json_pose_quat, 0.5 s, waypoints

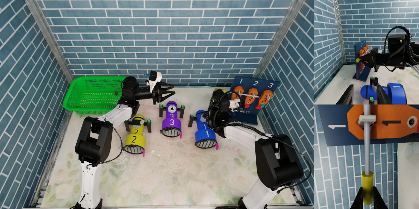R 506 -265 218, 93 -32 -18, -17 5 -98, 16. L 460 -24 286, 7 -99 8, -100 -7 0, 33. Camera -106 45 886, 63 0 -78, -1 -100 0
{"right": {"position": [0.506, -0.265, 0.218], "rotation": [0.368, -0.448, 0.622, -0.526], "gripper": 0.016}, "left": {"position": [0.460, -0.024, 0.286], "rotation": [0.501, 0.494, -0.462, 0.539], "gripper": 0.033}}

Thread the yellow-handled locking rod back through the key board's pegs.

{"right": {"position": [0.503, -0.280, 0.216], "rotation": [0.365, -0.451, 0.621, -0.527], "gripper": 0.000}, "left": {"rotation": [0.501, 0.493, -0.463, 0.540]}}
